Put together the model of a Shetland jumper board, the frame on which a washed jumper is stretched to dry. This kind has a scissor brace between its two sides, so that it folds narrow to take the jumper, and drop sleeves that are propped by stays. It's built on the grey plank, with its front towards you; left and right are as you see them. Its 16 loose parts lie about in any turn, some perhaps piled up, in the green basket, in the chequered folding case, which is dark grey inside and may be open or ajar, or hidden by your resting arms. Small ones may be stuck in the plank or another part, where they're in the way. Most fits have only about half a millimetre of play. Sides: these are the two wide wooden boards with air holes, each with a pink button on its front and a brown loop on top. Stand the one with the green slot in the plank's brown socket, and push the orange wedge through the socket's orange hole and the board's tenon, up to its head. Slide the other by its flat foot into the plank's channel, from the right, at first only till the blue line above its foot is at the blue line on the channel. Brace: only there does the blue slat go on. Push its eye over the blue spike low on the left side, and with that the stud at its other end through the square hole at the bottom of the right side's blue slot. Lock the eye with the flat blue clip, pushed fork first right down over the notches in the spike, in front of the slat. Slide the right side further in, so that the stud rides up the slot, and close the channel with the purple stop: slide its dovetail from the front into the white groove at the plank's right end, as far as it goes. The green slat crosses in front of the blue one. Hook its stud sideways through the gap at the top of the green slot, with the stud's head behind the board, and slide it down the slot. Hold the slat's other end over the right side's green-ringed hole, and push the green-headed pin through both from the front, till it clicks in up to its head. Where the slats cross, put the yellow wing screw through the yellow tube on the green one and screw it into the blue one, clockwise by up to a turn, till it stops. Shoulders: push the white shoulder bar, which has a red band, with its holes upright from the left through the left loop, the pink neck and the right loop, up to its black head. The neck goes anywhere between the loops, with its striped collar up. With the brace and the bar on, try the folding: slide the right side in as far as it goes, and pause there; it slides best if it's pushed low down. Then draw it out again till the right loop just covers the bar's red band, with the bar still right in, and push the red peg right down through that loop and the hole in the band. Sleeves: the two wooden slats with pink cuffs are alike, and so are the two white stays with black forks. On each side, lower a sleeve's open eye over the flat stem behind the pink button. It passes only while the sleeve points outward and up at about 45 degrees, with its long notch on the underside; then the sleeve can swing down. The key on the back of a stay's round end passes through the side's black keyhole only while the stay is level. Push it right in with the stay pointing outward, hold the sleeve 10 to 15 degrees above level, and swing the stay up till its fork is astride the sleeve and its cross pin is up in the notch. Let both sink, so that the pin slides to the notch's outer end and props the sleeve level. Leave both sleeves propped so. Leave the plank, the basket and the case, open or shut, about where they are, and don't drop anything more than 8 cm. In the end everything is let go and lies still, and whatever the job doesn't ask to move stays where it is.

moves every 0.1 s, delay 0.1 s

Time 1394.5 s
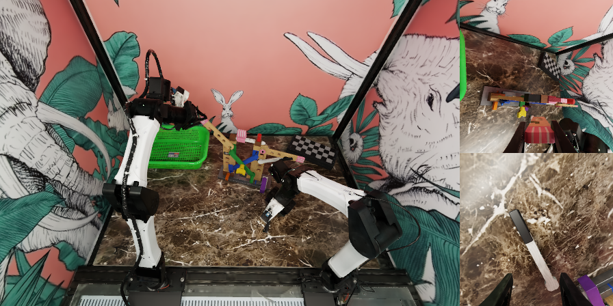C550 R545703340479598495430489570049 L476627395567557547569428490026

R503513504497493492500
R502510503497494494500
R501508503498495495500
R499509502498495496500
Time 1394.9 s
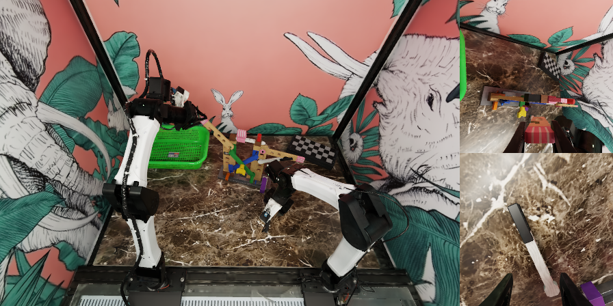C550 R545706342485599493427493568049 L476627395567557547569428490026

R499510502498496496500
R499510503498496497500
R499507504499497497500
R499505504500497498500
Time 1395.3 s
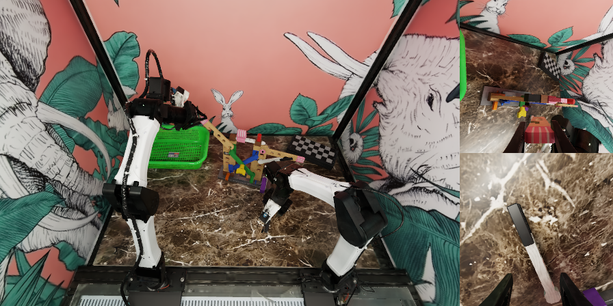C550 R545709342487599491425496567049 L476627395567557547569428490026

R499503503500497498500
R499503503499497498500
R499503502499497498500
R499503502499497498500
